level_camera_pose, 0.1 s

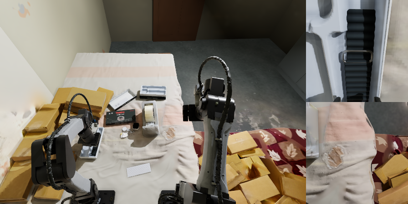R 192 539 370, 1 87 49, 100 -2 1, 93. L -325 812 348, 1 100 -1, 100 -1 -4, 32. Camera 849, 1 78 63, 100 -1 0
R548635343501587549600498501093 L419703337501600499600499496032

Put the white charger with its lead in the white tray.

L420696337501600498600499499032
